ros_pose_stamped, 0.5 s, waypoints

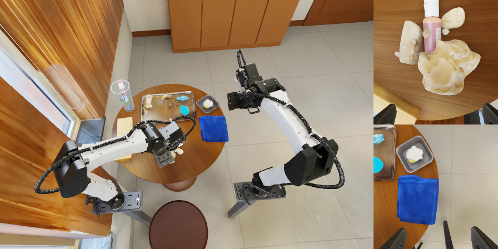R 315 -236 231, 48 5 -87, 4 -100 -4, 69. L 175 107 108, 28 5 -96, -88 -40 -27, 91. Camera -193 2 900, 53 -2 -85, -7 -100 -3
right_pose: {position: {x: 0.3151, y: -0.2362, z: 0.2307}, orientation: {x: -0.968, y: -0.016, z: -0.251, w: 0.024}}
right_gripper: {position: 0.0687}
left_pose: {position: {x: 0.1752, y: 0.1075, z: 0.1078}, orientation: {x: -0.829, y: 0.541, z: -0.103, w: 0.098}}
left_gripper: {position: 0.0913}

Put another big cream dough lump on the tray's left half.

right_pose: {position: {x: 0.2861, y: -0.2597, z: 0.2469}, orientation: {x: -0.970, y: -0.002, z: -0.244, w: 0.004}}
right_gripper: {position: 0.0695}
left_pose: {position: {x: 0.1710, y: 0.1048, z: 0.0892}, orientation: {x: -0.804, y: 0.577, z: -0.086, w: 0.118}}
left_gripper: {position: 0.0924}
